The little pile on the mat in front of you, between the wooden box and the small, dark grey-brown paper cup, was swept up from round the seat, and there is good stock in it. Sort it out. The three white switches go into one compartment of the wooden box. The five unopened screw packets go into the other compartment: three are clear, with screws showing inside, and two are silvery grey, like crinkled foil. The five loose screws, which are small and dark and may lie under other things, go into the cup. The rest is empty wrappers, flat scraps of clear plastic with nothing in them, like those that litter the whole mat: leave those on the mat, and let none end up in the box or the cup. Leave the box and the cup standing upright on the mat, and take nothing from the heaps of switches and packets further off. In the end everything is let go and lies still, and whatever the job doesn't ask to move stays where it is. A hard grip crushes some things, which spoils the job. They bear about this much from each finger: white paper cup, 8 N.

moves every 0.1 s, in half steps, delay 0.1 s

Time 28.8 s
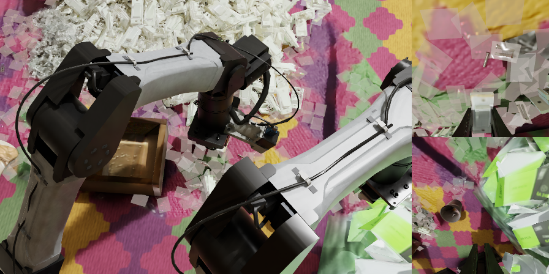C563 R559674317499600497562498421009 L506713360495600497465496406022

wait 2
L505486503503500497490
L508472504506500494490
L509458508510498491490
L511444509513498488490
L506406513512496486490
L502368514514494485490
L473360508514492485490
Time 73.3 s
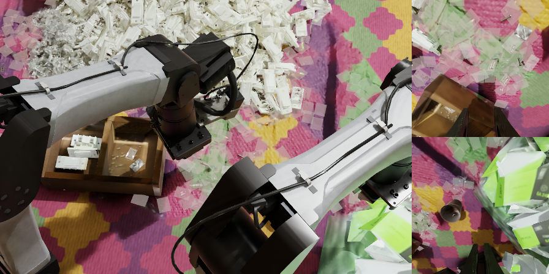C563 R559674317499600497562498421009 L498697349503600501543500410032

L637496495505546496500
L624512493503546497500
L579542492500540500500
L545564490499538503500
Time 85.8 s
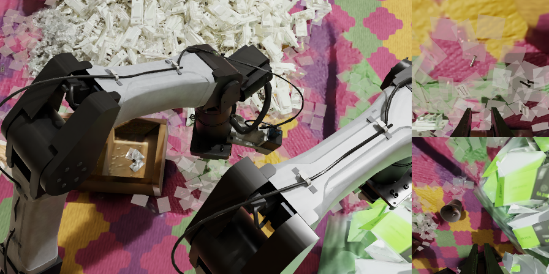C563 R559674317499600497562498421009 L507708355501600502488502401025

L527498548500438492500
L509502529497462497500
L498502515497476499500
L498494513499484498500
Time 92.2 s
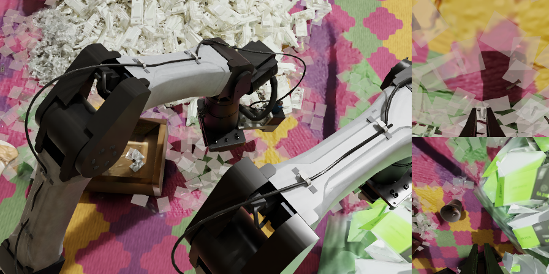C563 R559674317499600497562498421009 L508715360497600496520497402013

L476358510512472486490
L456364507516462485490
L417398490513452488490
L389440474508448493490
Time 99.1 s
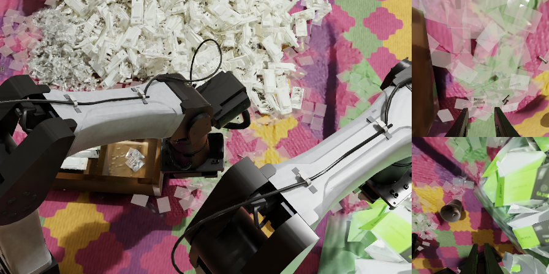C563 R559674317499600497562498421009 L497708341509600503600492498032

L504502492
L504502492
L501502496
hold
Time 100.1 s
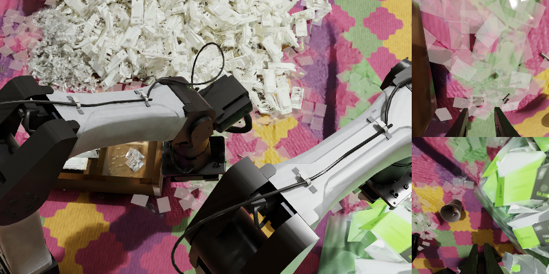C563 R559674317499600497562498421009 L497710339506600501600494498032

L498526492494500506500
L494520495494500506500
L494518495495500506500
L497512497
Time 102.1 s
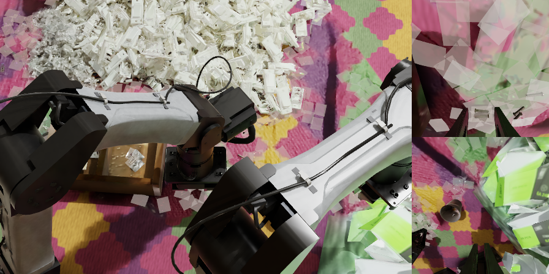C563 R559674317499600497562498421009 L496716338501600497600498498032

L501500502500500500468
L500500500500500500468
L500500500500500500479
L500500500500500500480
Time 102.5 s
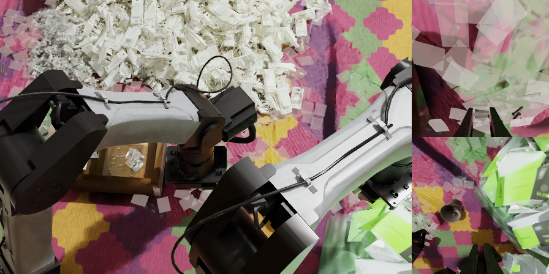C563 R559674317499600497562498421009 L497716338502600497600498498020

L500500500500500500480
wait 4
L503488503503500495490
L506476506506500492490
L509460508509500489490
L512446511512500484490
L507408517512500484490
L498382521509500489490
L469384535508500491490
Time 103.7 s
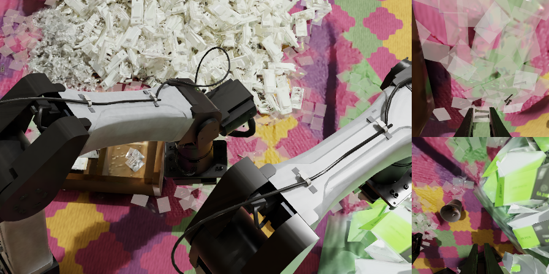C563 R559674317499600497562498421009 L496706338504600498600496498020

L442398549508500491490
L396442551504502499490
L377474550501504502490
L381502541499508504490
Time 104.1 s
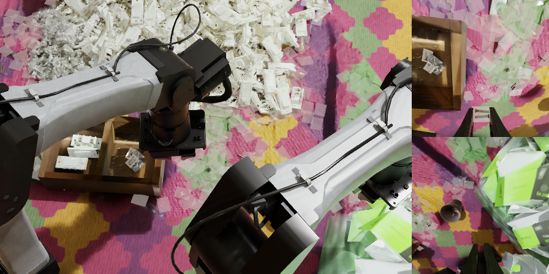C563 R559674317499600497562498421009 L486695345505600500600495502020

L389522528498512507490
L419532510495514506490
L443532505495512506490
L466522500499510503490
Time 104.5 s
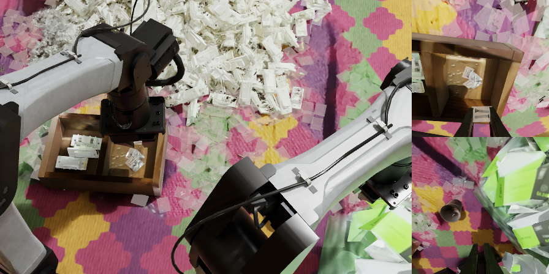C563 R559674317499600497562498421009 L471698351503600497600497501020

L478514496499506503490
L481512493
L483510493
L483510493
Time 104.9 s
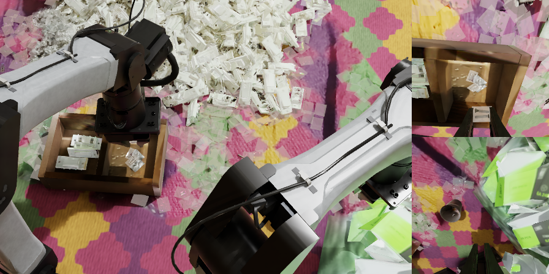C563 R559674317499600497562498421009 L470699352503600497600497499020

L483510493
L488506495
L493502498
L496498501
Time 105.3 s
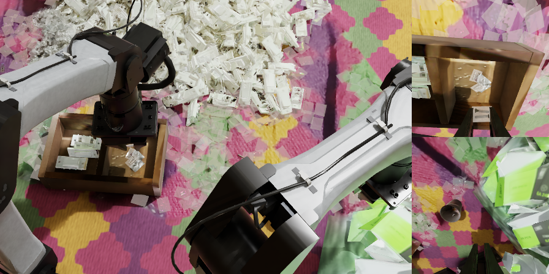C563 R559674317499600497562498421009 L468701351502600495600498499020

L496496501
L499496503
L499496503
L498496501
hold
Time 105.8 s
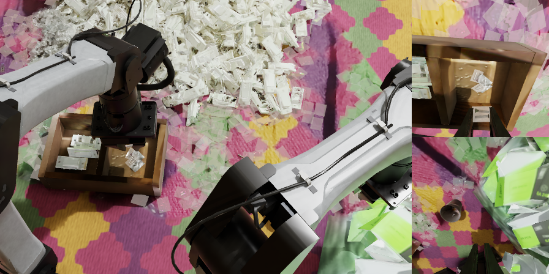C563 R559674317499600497562498421009 L468700351502600496600498499020

hold
hold
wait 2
L501516502
L501532504
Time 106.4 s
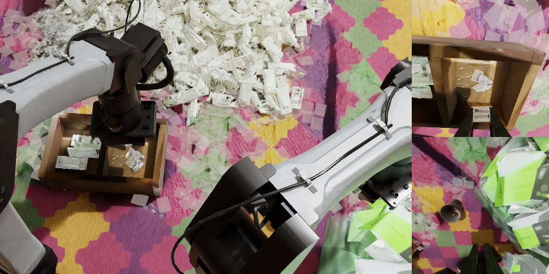C563 R559674317499600497562498421009 L468700351502600497600498499020

L500548500
L497560497495500504490
L496558493493500504490
L495550489491500505490
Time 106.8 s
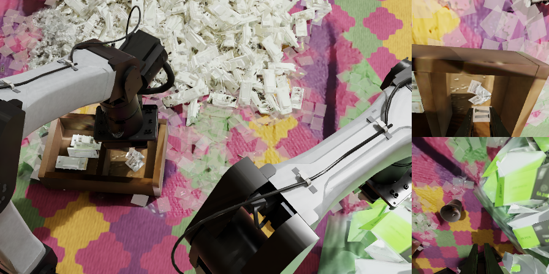C563 R559674317499600497562498421009 L469706352504600500600496499020

L495532491493500504490
L496522495493500504490
L498518494493500504514
L499516496493500504509
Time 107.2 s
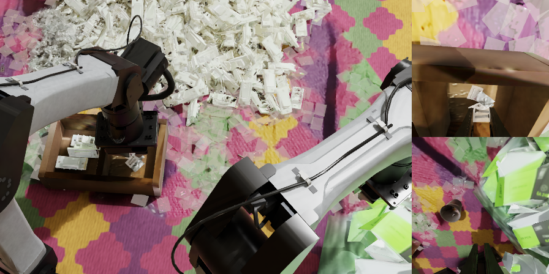C563 R559674317499600497562498421009 L468709352503600499600497499020

L499516496495500504507
L499514496495500504500
L499510498
L502506499
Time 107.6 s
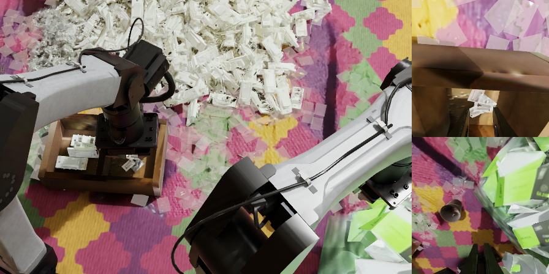C563 R559674317499600497562498421009 L468711351501600497600498499029

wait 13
L502484506505500496500
L505472511510500493500
L509458514516500491500
L512442517521502487500
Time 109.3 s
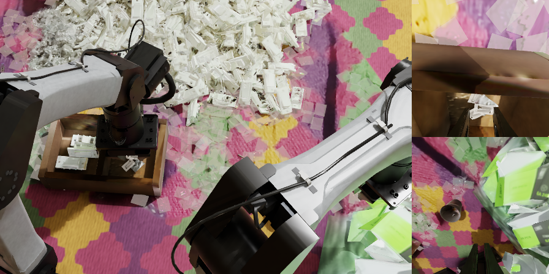C563 R559674317499600497562498421009 L468711351501600497600499499029

R487498512501484497505 L510412518519502488506
R472498525505470494505 L507392517514502491506
R448508548504442492500 L489390499509506495500
R430516566504420492500 L468400485507508496500
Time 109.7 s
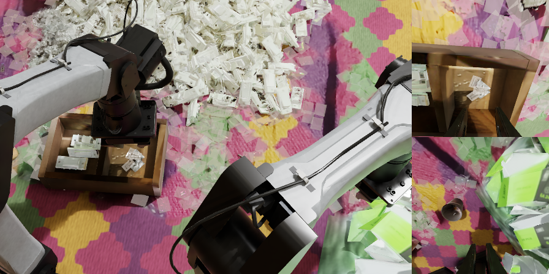C563 R556674320500600498570498429013 L469697353505600503600495498034

R421522575502406493500 L439408460502512499500
R420528573502402493500 L428410451502514499500
R420534573500400494500 L436418455504516499500
R421540570498398494500 L445428463504516499500
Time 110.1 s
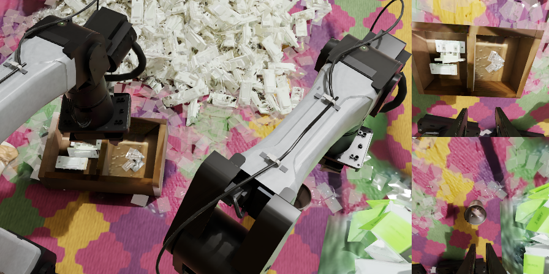C563 R543679334503600501596498471013 L457683344503600499600497496034

R422538572498398494500 L461450474504516499500
R423542570496398495500 L473464481504514499500
R425552569494398495500 L485486486500510500500
R426560567494398494500 L490502486496508501500
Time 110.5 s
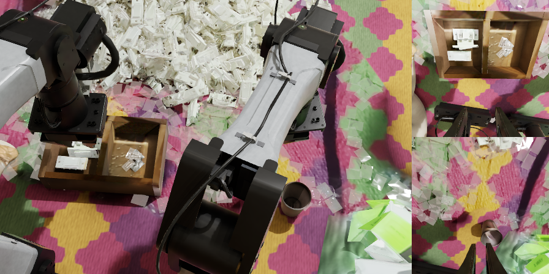C563 R530684348504600506597494522013 L452678341502600497600498492034

R441582552496396493500 L493504490496506501500
R452600536496396493500 L493504490
R471608509492402494500 L493504492
R482606497492406494500 L493504492
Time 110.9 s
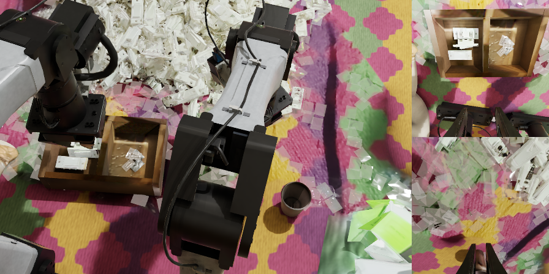C563 R522697357504599510574490566013 L452678341502600497600498490034

R489582491492430496500 L493504490
R490560488493452498500 L495504491
R491536492494472500500 L498504492
R492524494496484501500 L498504494
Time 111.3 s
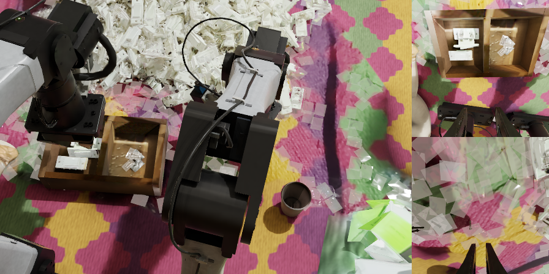C563 R522706356504599510554490584013 L451678341502600497599498489034

R492518496496490501500 L498504494
R492516494496494501500 L499502496
R490516495496496501500
R492516494
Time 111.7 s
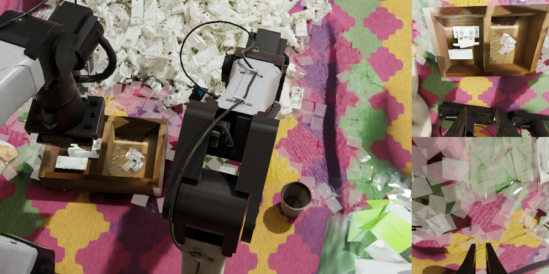C563 R521707356504599510552490585013 L451679340501600496599498489034

R492514496
R493508498
R496504499
hold
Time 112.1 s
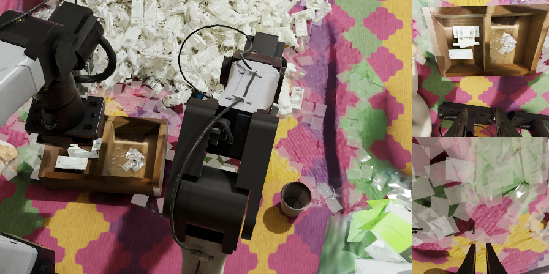C563 R521709356503600508551491586013 L451679340501600496599498489034

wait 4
R496512499496500501500
R493522498492500502500
R492528496490500503500
R496526495492502502500
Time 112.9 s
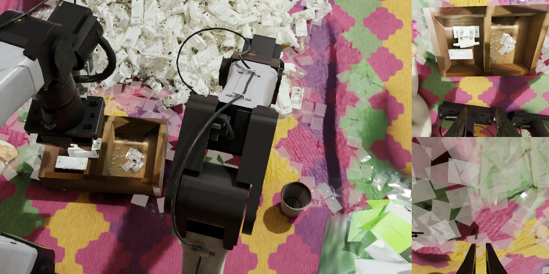C563 R520711355502600505550494587013 L451678340502600497599498489034

R497518497494502502500
R499516496
R499512498496502501500
R499508498
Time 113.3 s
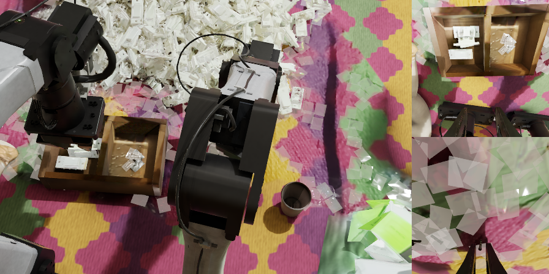C563 R519715354501600502550498587013 L451678340502600497599498489034

R499504498
hold
hold
hold
R500502500498502501487
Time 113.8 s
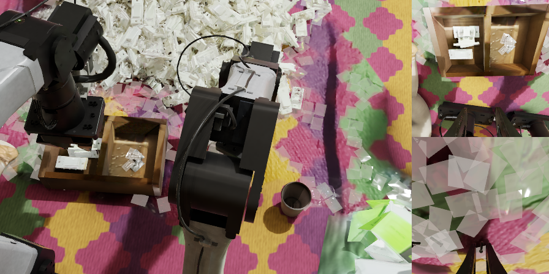C563 R519716354501600501550498587013 L451678340502600497599498489034

R500502500498502501487
hold
hold
hold
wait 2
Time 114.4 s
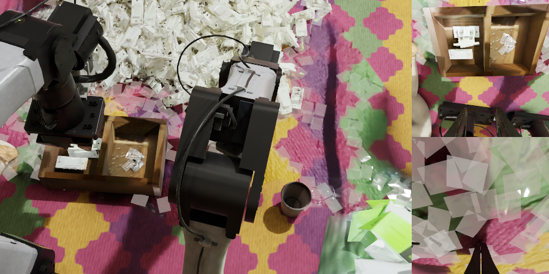C563 R519716354501600501550498587003 L451678340502600497599498489034

hold
hold
hold
hold
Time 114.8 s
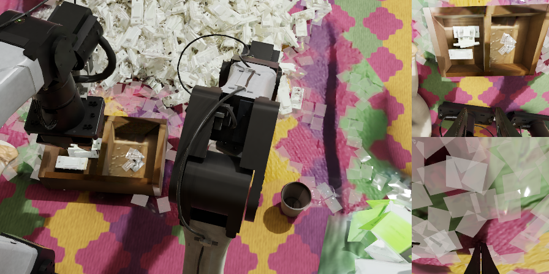C563 R519716354501600501551499586003 L451678340502600497599498489034

R499488504504500499498
R500476508508500498498
R502460514514500498498
R503446518520498496498
R510410518522512495498
R515374516522524495498
R530364503524552497498
R547368490526576496498
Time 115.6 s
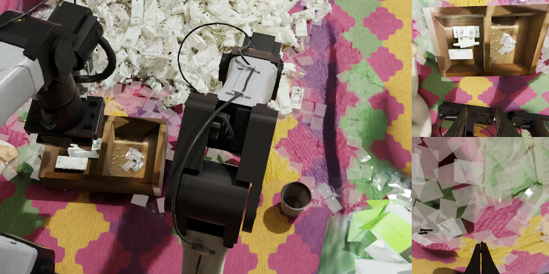C563 R519707354502600503556496583003 L451678340502600497599498489034

R563406453521594500498
R575440433517602501498
R577466418513606502498
R573480410511604503498
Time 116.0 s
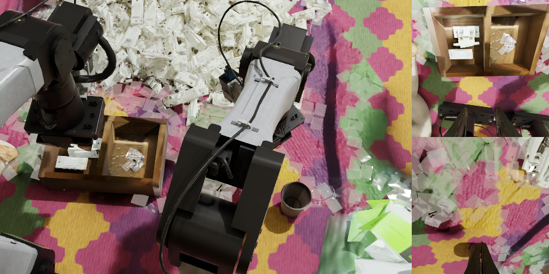C563 R531696345506600508589492544003 L451678340502600497599498489034

R567492419511598503498
R562498429513592500498
R547502450512568498498
R532500463511546496498
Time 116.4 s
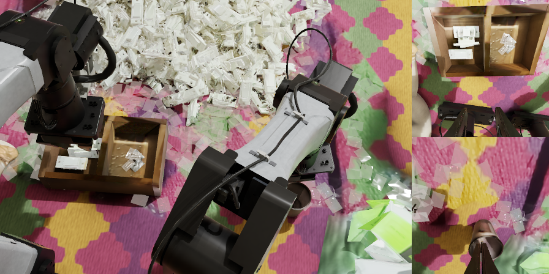C563 R540699333506600505600494499003 L451678340502600497599498489034

R517496480508526498498
R510494486506514498498
R508490493505508496498
R506490492505506496498
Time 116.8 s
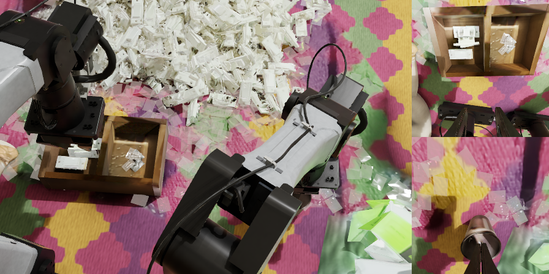C563 R542700331507600505599494490003 L451678340502600497599498489034

R506488494505504496498
R506488494505504496498
R508488493505504496498
R506488494505504496498
R506488494505502496498
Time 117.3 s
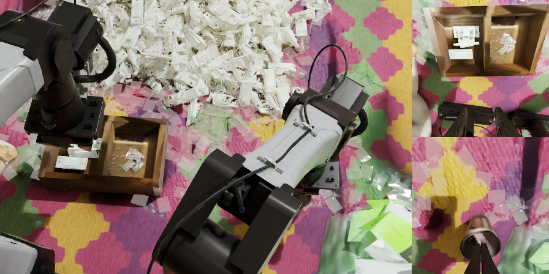C563 R542700330507600505599494489003 L451678340502600497599498489034

R505488496505502496498
R504490499
R502496499
hold
